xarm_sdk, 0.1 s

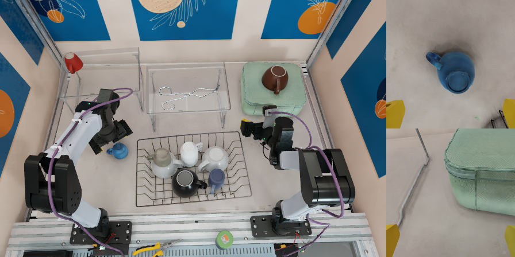R 381 -265 82, 87 25 -42, 19 -97 -17, 93. L 296 274 108, 12 9 -99, 56 -83 0, 87. Camera -144 2 964, 49 -2 -87, -4 -100 0
right.set_servo_cartesian([381.2, -265.1, 82.4, -157.7, -63.2, -8.9])
right.set_gripper_position(850)
left.set_servo_cartesian([295.8, 273.7, 107.7, -179.9, -8.5, 34.2])
left.set_gripper_position(799)

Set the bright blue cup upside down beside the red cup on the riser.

right.set_servo_cartesian([381.2, -265.1, 82.4, -157.7, -63.3, -8.9])
left.set_servo_cartesian([285.6, 263.6, 98.1, -187.1, 0.4, 10.7])
left.set_gripper_position(806)
